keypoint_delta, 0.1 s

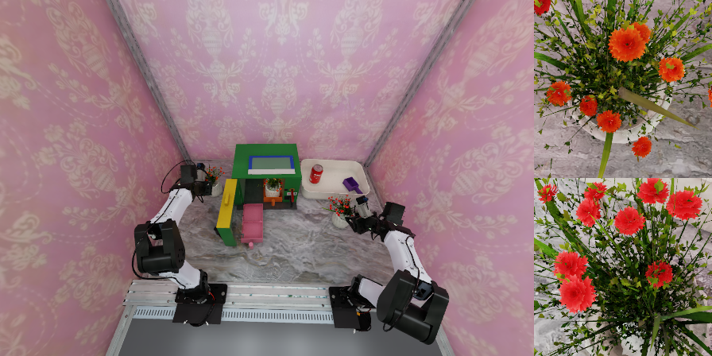R 384 759 384, -29 70 65, 92 3 38, 51. L -303 740 539, 2 77 64, 100 0 -2, 49. Camera 889, 0 78 63, 100 0 0

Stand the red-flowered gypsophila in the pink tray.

R497507519515502508509498500 L500500500504501500495501500
